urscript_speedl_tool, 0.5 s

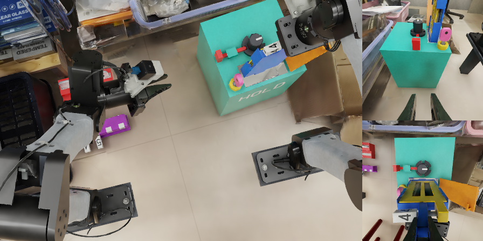R 200 735 281, -17 97 17, 92 9 37, 14. L -37 887 238, 88 37 31, 35 -5 -94, 21. Camera 1157, 0 99 17, 100 0 0

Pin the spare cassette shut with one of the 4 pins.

speedl(in_tool([-0.004, 0.001, 0.025, 0.00, -0.01, 0.00]), a=5) # right
rq_move(255) # right
speedl(in_tool([0.000, 0.000, 0.000, 0.00, 0.00, 0.00]), a=5) # left
rq_move(198) # left
